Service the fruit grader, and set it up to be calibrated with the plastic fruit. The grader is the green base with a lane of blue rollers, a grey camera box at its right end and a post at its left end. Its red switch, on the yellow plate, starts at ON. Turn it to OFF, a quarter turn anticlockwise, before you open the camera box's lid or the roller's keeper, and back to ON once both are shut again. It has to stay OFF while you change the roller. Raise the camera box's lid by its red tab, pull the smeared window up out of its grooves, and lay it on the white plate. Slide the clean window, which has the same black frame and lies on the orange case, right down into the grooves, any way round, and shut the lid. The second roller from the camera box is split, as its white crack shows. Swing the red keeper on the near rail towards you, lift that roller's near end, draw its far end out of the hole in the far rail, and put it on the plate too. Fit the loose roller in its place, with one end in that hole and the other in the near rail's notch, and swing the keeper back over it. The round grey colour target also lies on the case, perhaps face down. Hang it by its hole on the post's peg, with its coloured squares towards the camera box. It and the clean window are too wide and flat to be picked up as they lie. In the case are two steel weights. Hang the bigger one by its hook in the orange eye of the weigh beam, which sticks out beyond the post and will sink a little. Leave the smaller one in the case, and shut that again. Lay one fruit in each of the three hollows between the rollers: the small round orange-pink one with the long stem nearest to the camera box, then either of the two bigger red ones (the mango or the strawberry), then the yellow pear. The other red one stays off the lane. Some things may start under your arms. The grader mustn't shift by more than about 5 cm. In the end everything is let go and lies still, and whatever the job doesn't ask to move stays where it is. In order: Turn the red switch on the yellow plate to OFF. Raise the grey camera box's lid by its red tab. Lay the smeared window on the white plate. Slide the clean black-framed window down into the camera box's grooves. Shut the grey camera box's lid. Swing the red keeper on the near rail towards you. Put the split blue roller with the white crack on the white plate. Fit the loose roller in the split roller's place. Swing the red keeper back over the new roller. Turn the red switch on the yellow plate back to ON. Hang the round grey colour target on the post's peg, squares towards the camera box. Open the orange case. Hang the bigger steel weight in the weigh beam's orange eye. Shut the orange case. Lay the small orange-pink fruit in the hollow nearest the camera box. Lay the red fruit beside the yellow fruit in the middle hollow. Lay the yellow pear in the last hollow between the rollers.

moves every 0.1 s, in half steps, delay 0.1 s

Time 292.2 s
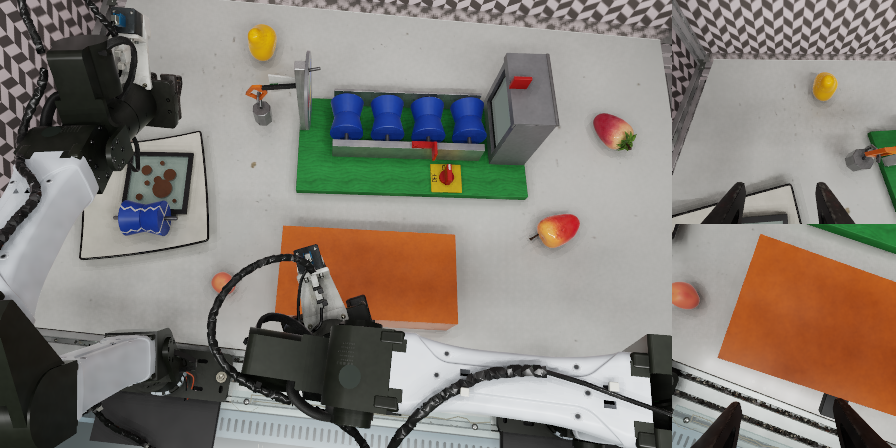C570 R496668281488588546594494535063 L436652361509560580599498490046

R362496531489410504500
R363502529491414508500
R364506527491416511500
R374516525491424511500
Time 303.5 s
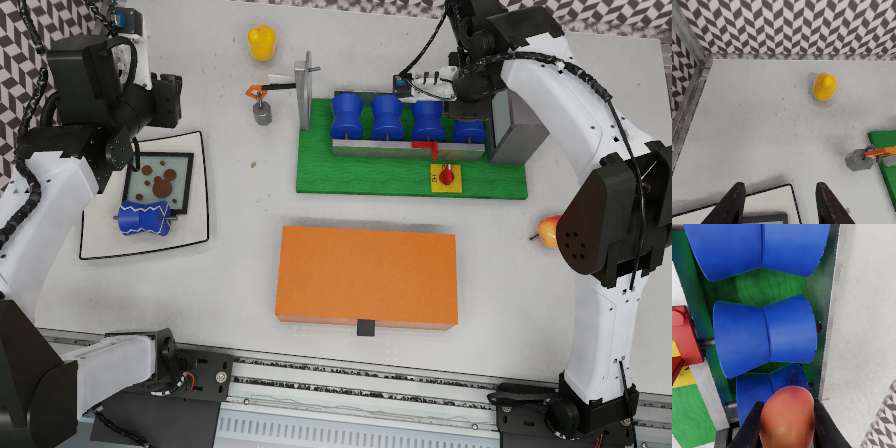C570 R549679368499596527501473596031 L436652361509560580599498490046

R503530497492500501490
R503524500493500502490
R504520498
R503514497
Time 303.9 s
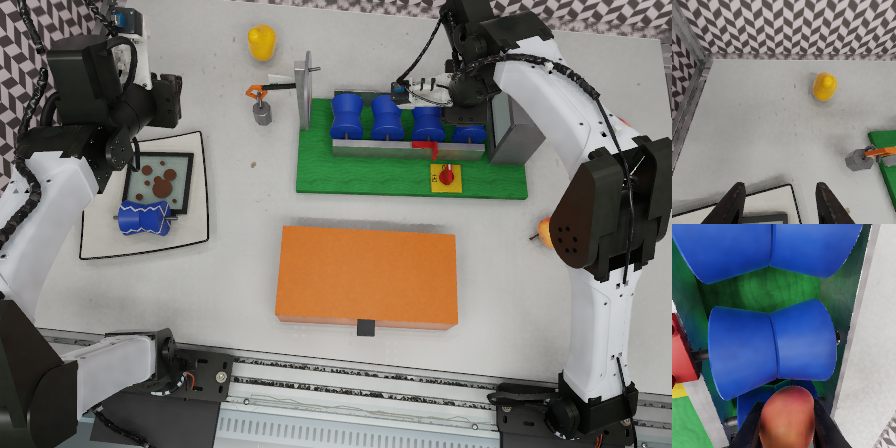C570 R550684368500597524501476597031 L436652361509560580599498490046

R500510497
R500510497
R500510497
R500510497
R500510497
R500510497496500502515
R501510498497500500515
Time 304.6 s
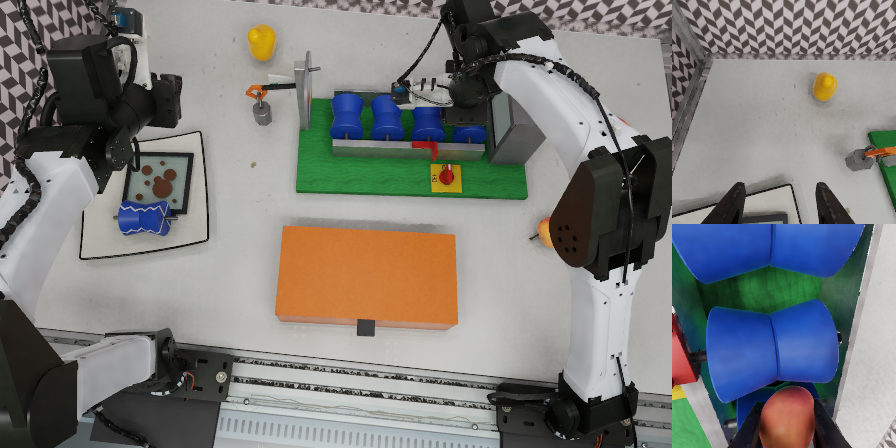C570 R550684368499597523501477597031 L436652361509560580599498490046

R501508498497500500514
hold
hold
hold
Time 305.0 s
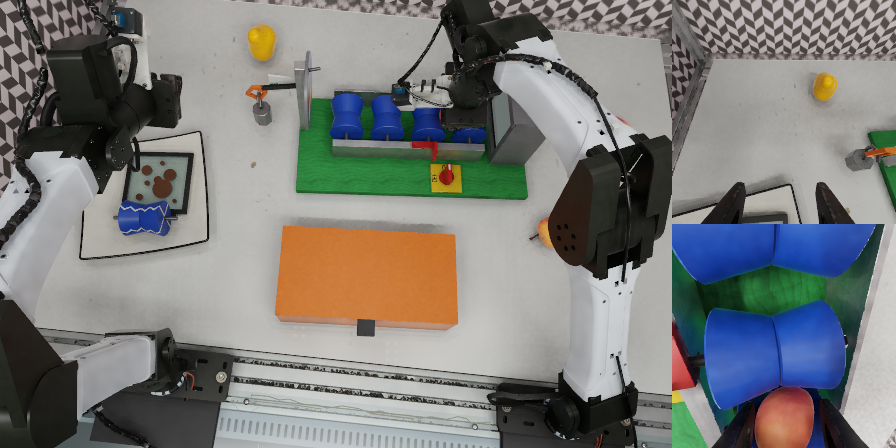C570 R550686368499598522501478598045 L436652361509560580599498490046

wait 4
R497474503510500501500
R495448509520500499500
R493424499528504501500
R495396490536508502500
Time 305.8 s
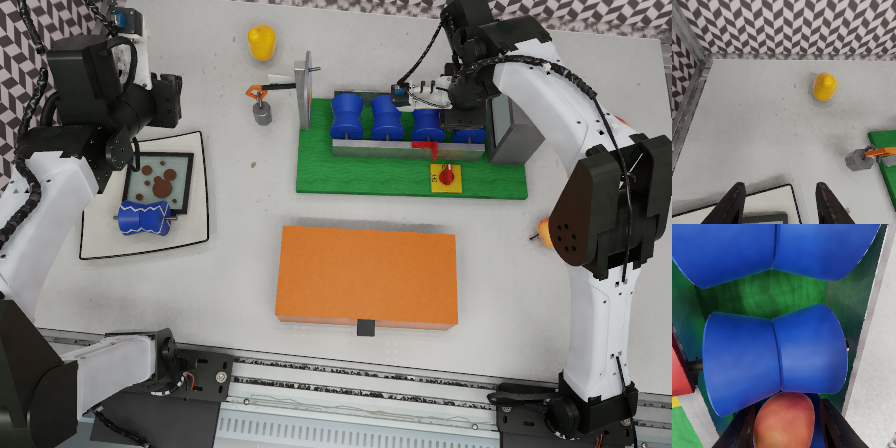C570 R549686368498597523501477597045 L436652361509560580599498490046

R497378458537524509531
R494372434538538514531
R495394421526562528517
R495414424517582539500
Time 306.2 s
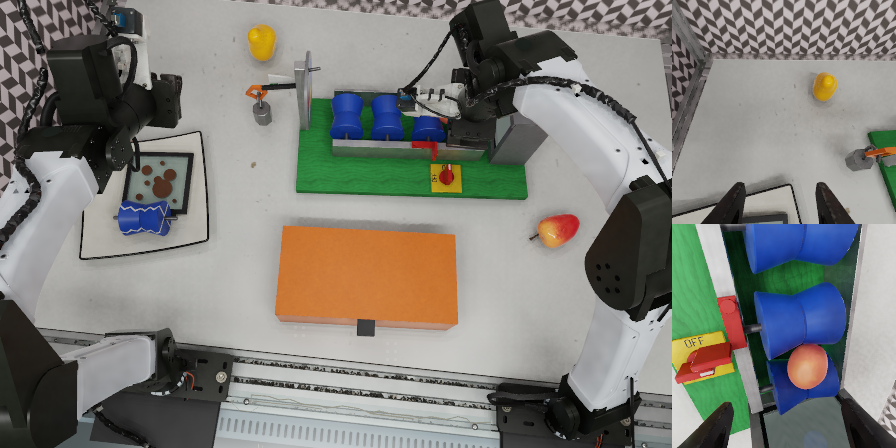C570 R550674358498595532510468594075 L436652361509560580599498490046

R503440433507598546500
R505460433501606551500
R513466434496610553500
R517466432496612553500
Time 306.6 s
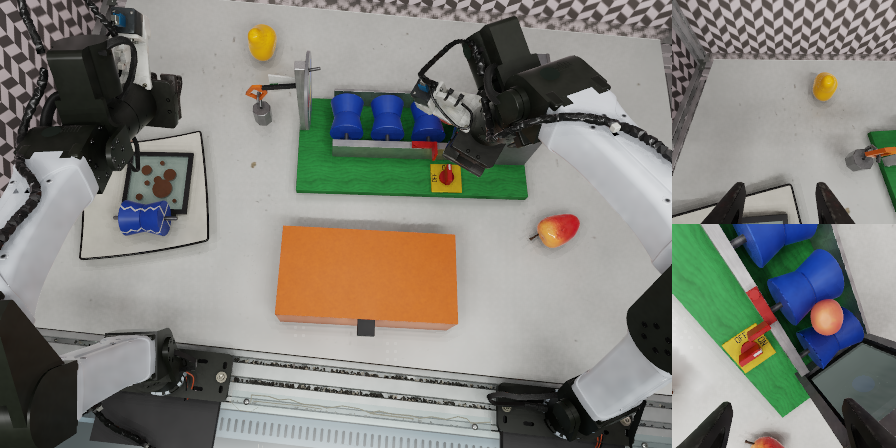C570 R552668347497594534554473580076 L436652361509560580599498490046

R525468435499614550500
R531472434500616545500
R541480441501618538500
R552484447501620533500
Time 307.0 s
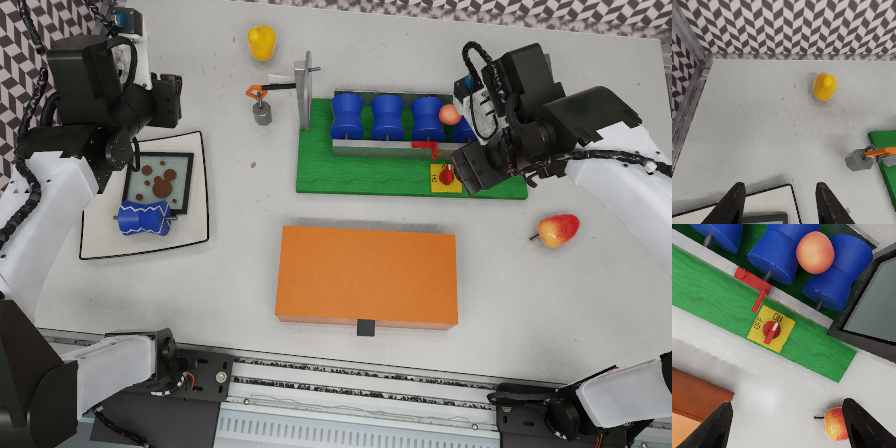C570 R556666336496594533590489541076 L436652361509560580599498490046

R566492454502622525500
R580498461504624517500
R587500464505624510500
R591502466503624505500
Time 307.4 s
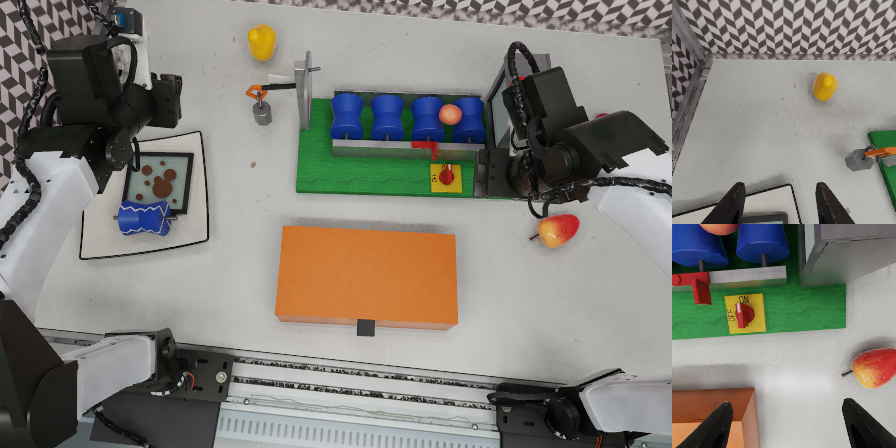C570 R566667328504596529599500487076 L436652361509560580599498490046

R593502470506622502500
R593502470504620501500
R590508476506610500500
R589514480507600498500
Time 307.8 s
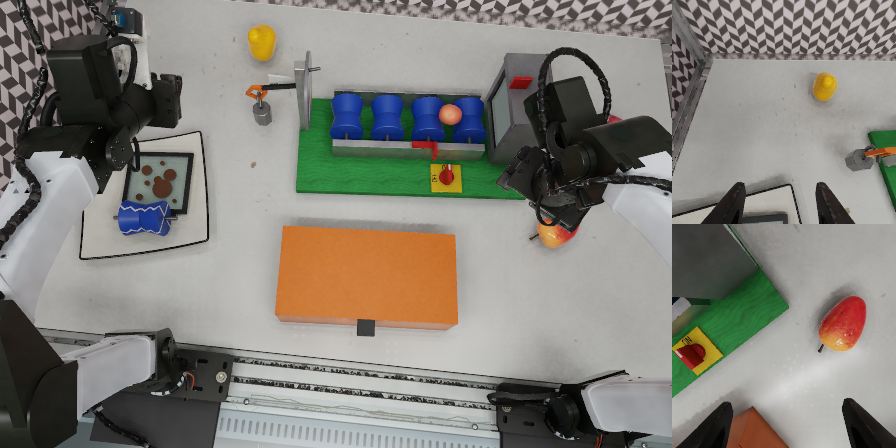C570 R579670324516596521576501435076 L436652361509560580599498490046

R578536483507576495500
R567552487505556494500
R553562488504534493500
R545564494502522491500
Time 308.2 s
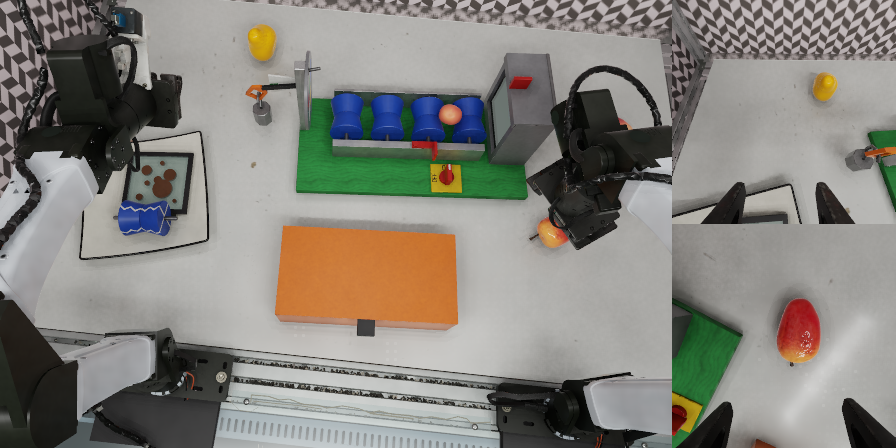C570 R590677319522597512548500412076 L436652361509560580599498490046

R530540502505512491500
R519516509508508491500
R514498515509506492500
R512494511509504492500
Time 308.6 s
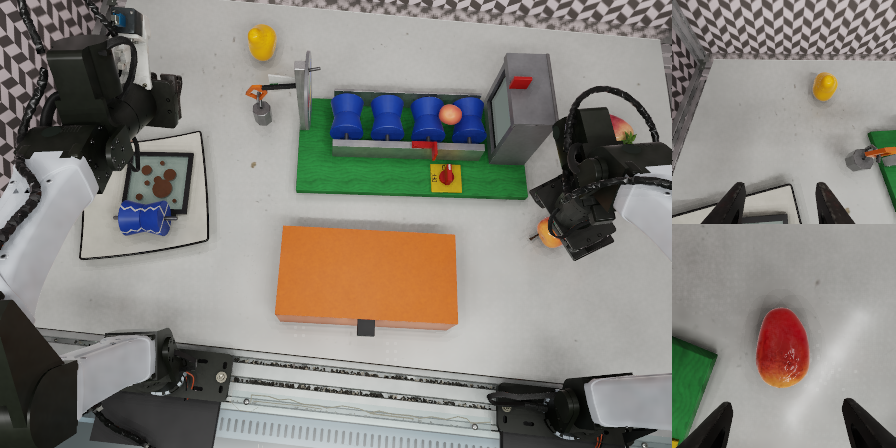C570 R593684317522597508543498410076 L436652361509560580599498490046

R513494506508504491500
R513494506507504492500
R511494502505504494500
R509494502504504495500
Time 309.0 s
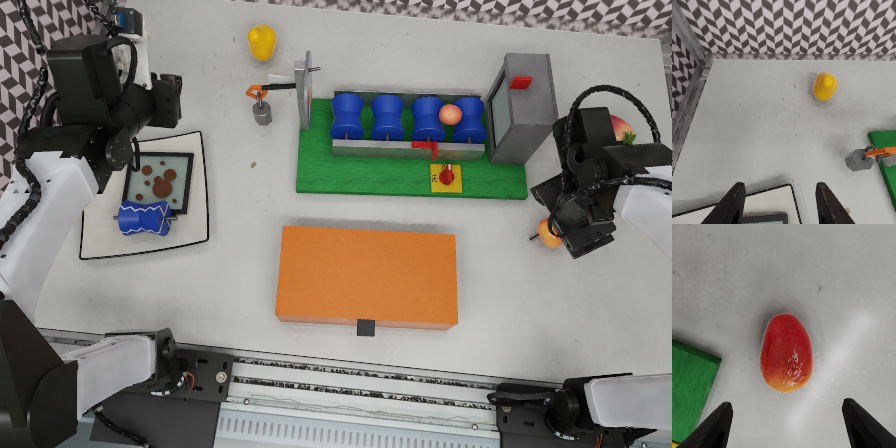C570 R594684318524597510542499409076 L436652361509560580599498490046

R506494500
R503494500
R500496500
hold
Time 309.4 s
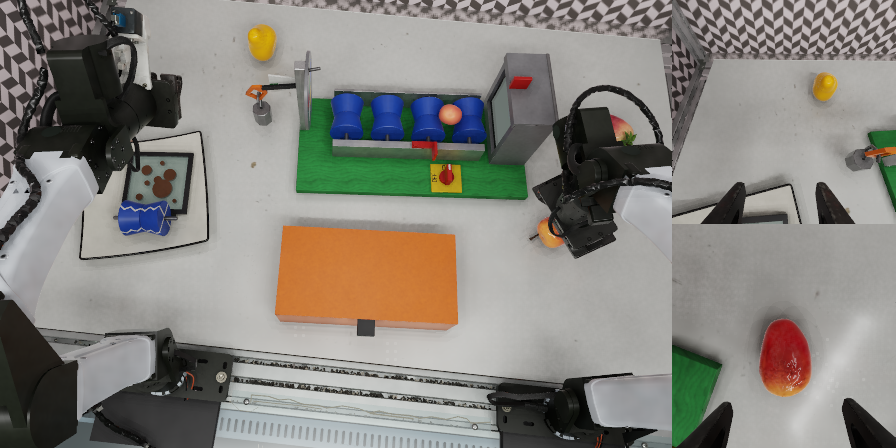C570 R595683318526596511541499409076 L436652361509560580599498490046

hold
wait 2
R503518508503496500500
R508536518506494500500
R514550517504492501500
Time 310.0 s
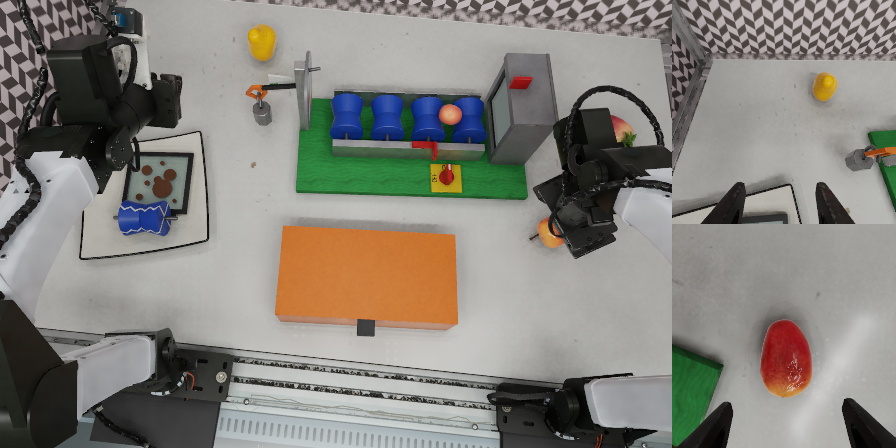C570 R596684318526596512540500409076 L436652361509560580599498490046

R515556519503492500500
R510556516500492500500
R502554515499492502500
R499546510497492500500
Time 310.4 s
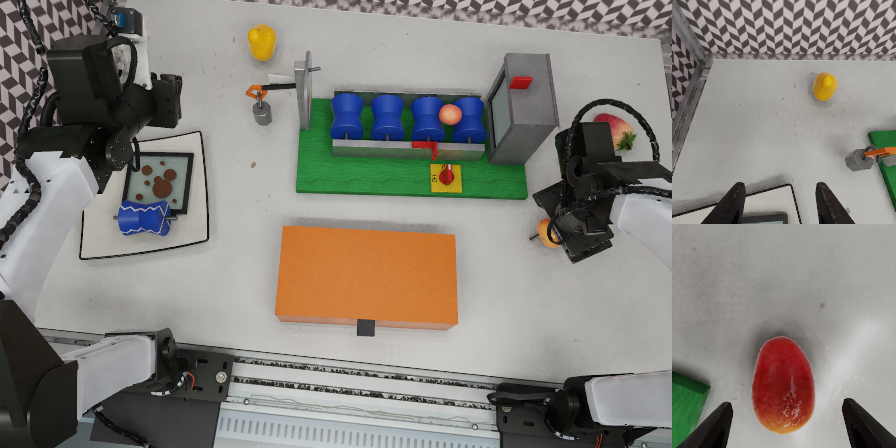C570 R598691319526596513541501409076 L436652361509560580599498490046

R498544506496494502500
R497534503496494502500
R497524503496496502500
R497514503
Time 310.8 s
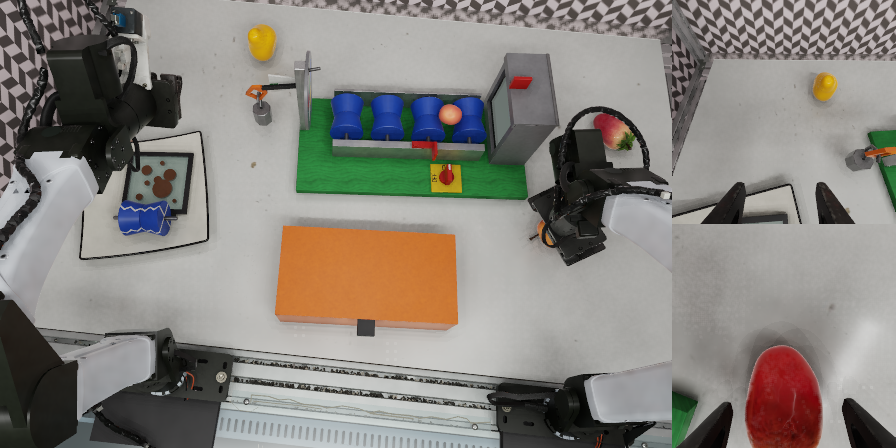C570 R598696320527596513542501409076 L436652361509560580599498490046

R497512503
R497514500496496502500
R497514500496496502500
R497512500496496502460
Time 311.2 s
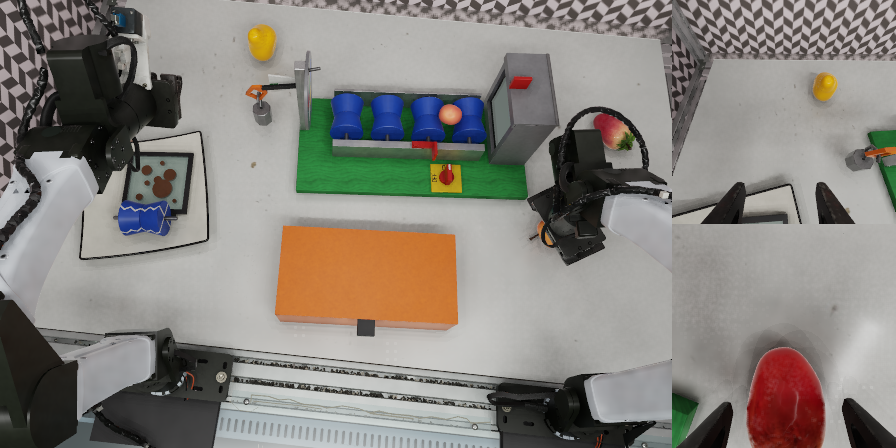C570 R598696320527595513542501409076 L436652361509560580599498490046

R497508500496496502460
R497504500499498502460
R497500500499498502460
R497500500500500503460
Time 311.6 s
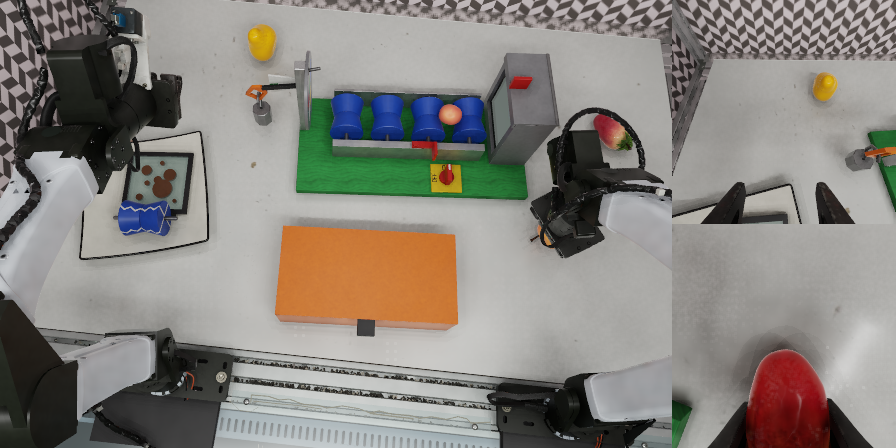C570 R598698320527596512544500410048 L436652361509560580599498490046

R497500500500500503460
hold
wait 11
R494470489496500499490
R490442478490498499490
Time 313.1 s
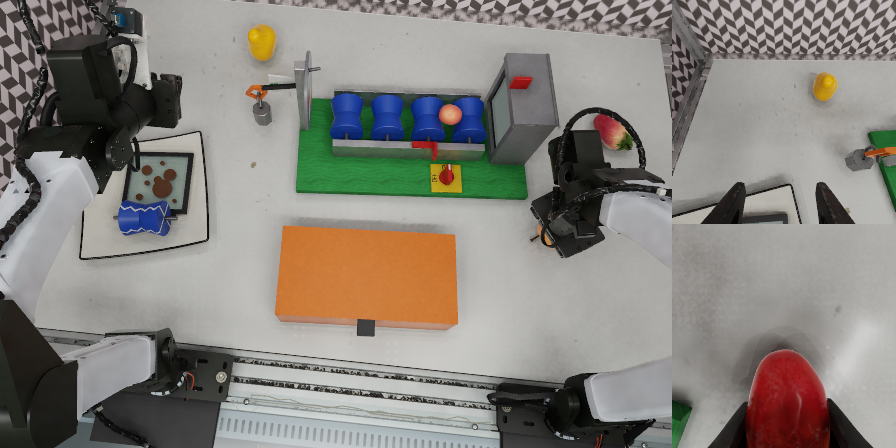C570 R598698320526596512544500410048 L436652361509560580599498490046

R486408483493496496490
R485382492498494493490
R468378506505482491490
R453386512505472488490
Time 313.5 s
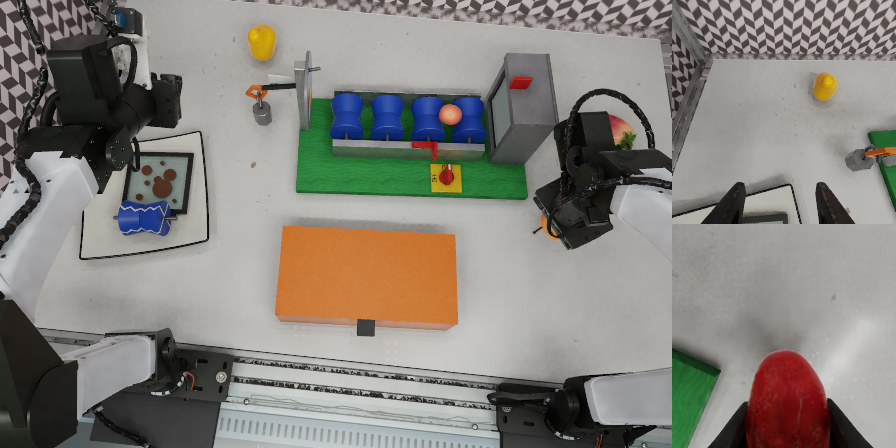C570 R595686321523596513547501412048 L436652361509560580599498490046

R427406516506456484490
R415418521507444480490
R408426529510438477490
R410428536513436476490
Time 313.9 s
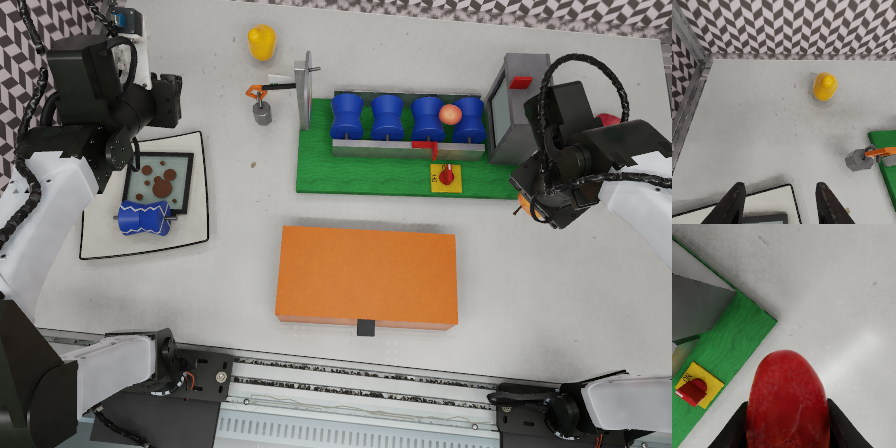C570 R579672326519595523567505426048 L436652361509560580599498490046

R411436550514436475490
R410446557514436475490
R415458569513440476490
R419464578514444478490
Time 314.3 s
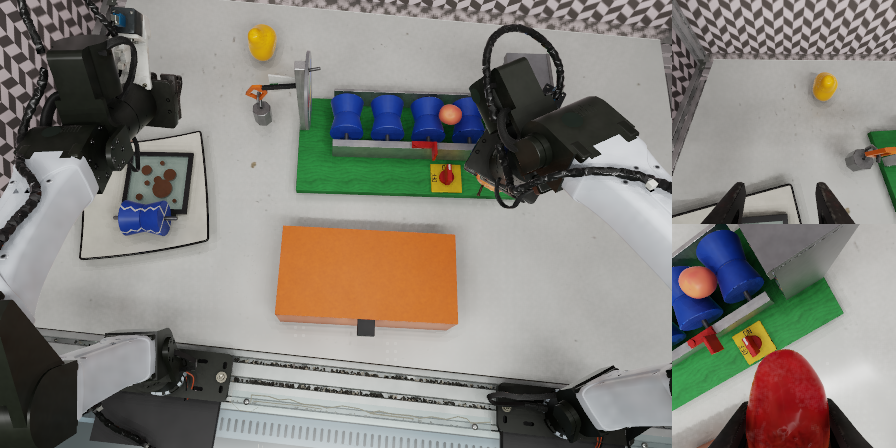C570 R560663334512593535588506453048 L436652361509560580599498490046

R428474586514450481490
R432482590512454484490
R438490598512460486490
R443498604511464491490
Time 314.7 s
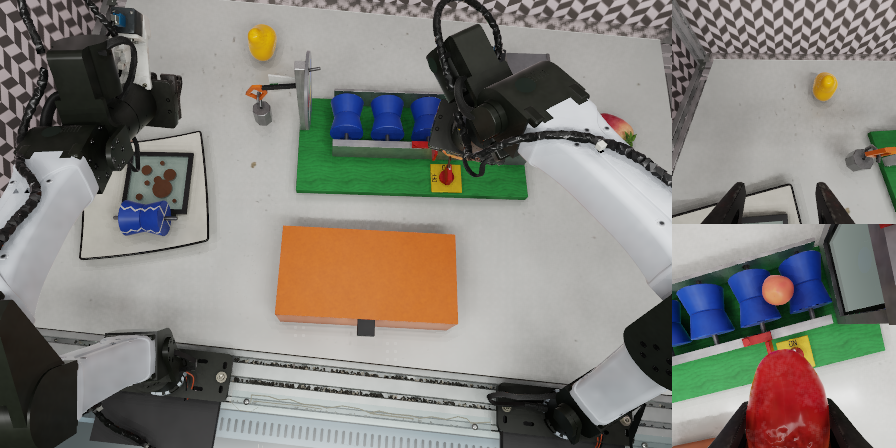C570 R547661346508591540597502477048 L436652361509560580599498490046

R446506604508468494490
R448508606508472497490
R459518586505478497490
R476528564501484496490
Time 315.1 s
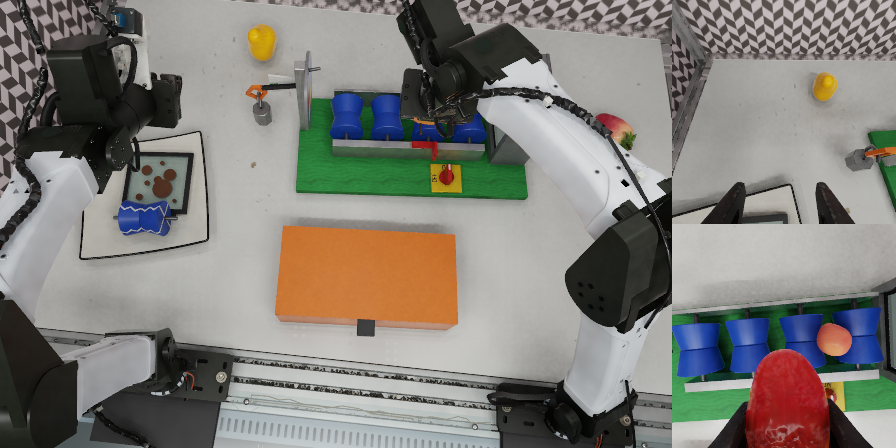C570 R535664362501591542600502494048 L436652361509560580599498490046

R491540535497490495490
R497546521494494495490
R502548515493498496490
R503548518494500498490
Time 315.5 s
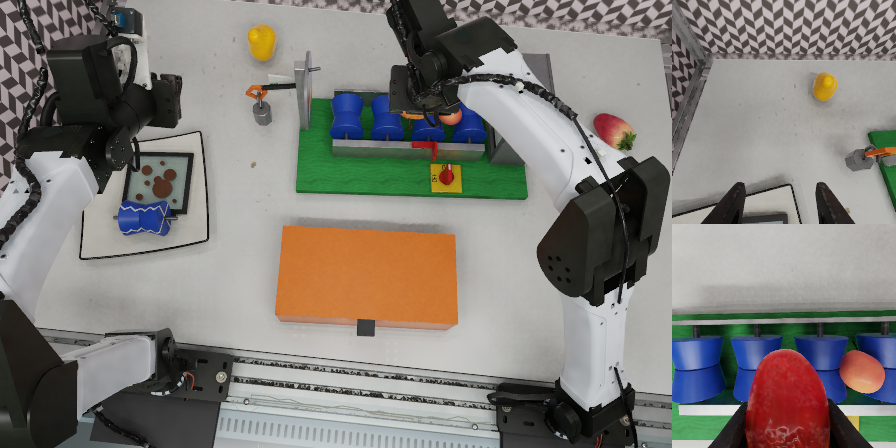C570 R533672367499592538600501499048 L436652361509560580599498490046

R503538518
R503526518500500497490
R501518517
R502520515503500497490
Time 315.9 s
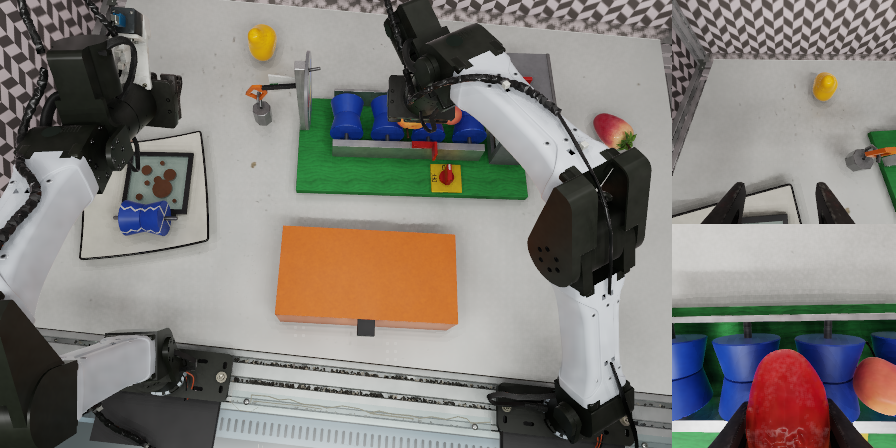C570 R533680367499595533600501499048 L436652361509560580599498490046

R504514517505502497490
R505510515505502497490
R507506514505502497490
R507506514504502495490
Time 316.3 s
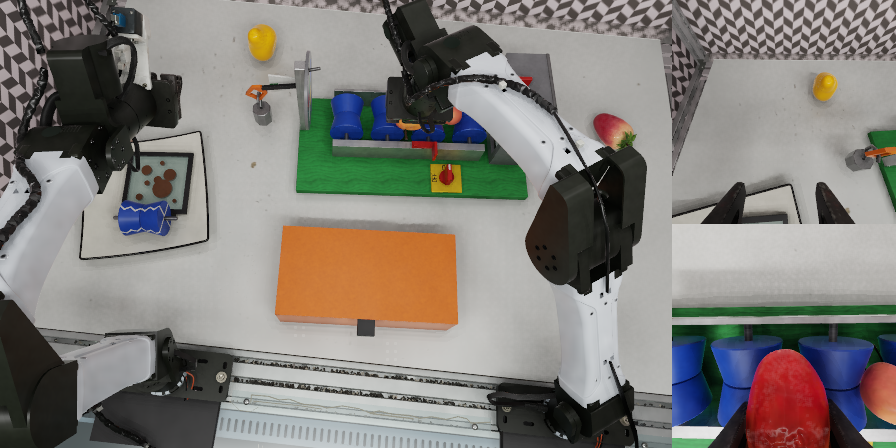C570 R532681367498595532600502500048 L436652361509560580599498490046

R508506512504502495490
R508506512504502495490
R506504511504502495490
R505502510504502495490
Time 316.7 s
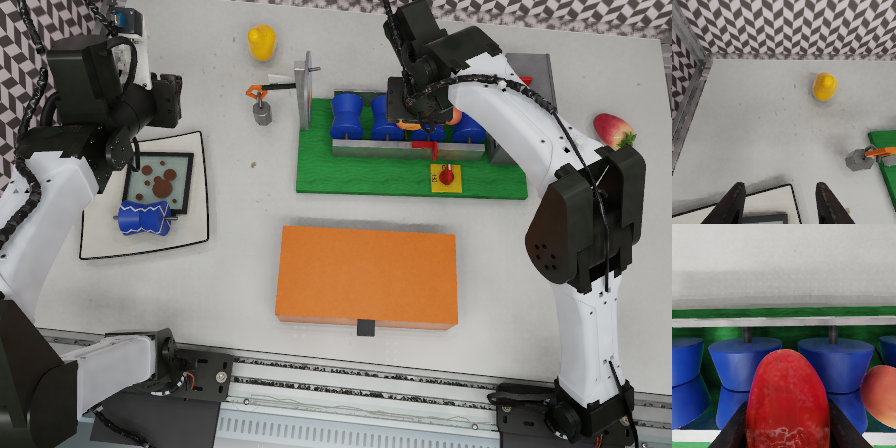C570 R533682368498595532600502499048 L436652361509560580599498490046

R505500507504500495490
R503500505
R503500503
hold
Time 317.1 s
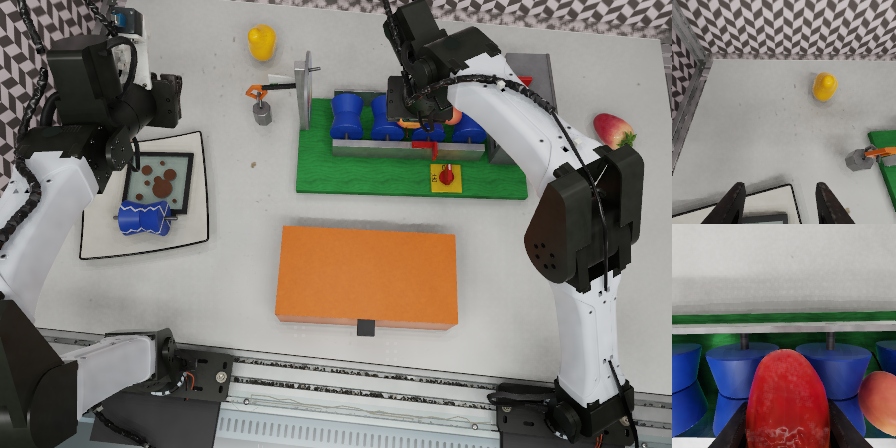C570 R533682369500594534600501499048 L436652361509560580599498490046

hold
hold
hold
R501500498500500500515
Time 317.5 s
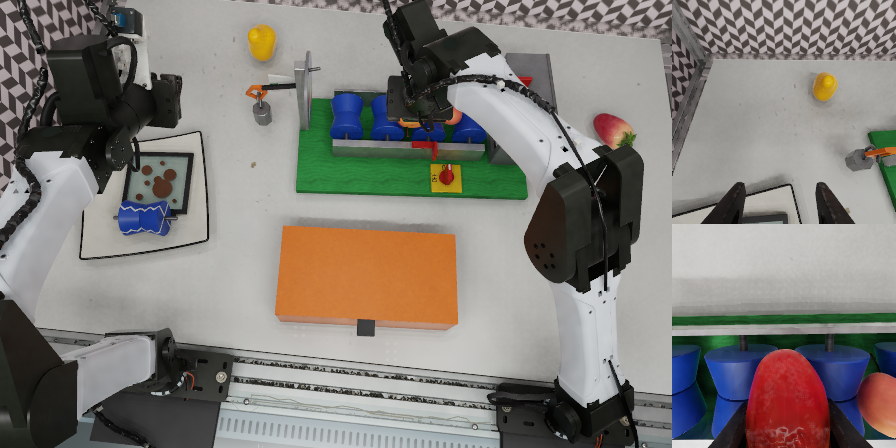C570 R533682369500594534600500499048 L436652361509560580599498490046

R501500498500500500515
R501500498500500500514
hold
hold
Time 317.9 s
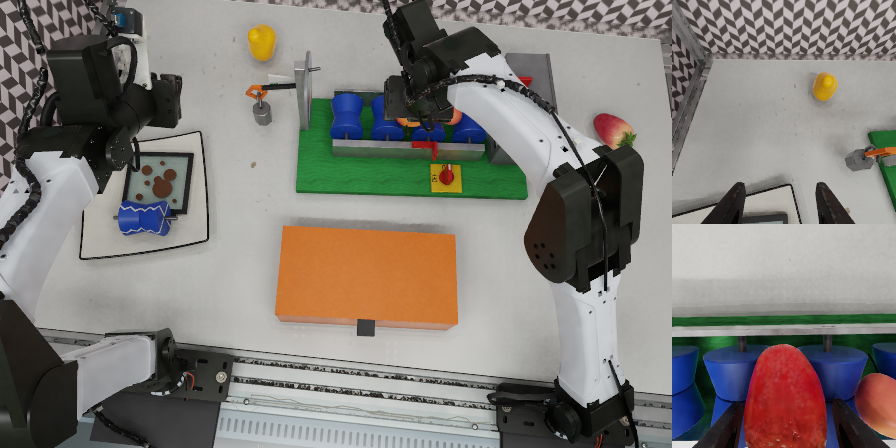C570 R533682369501594535600499499062 L436652361509560580599498490046

hold
hold
hold
R498500496
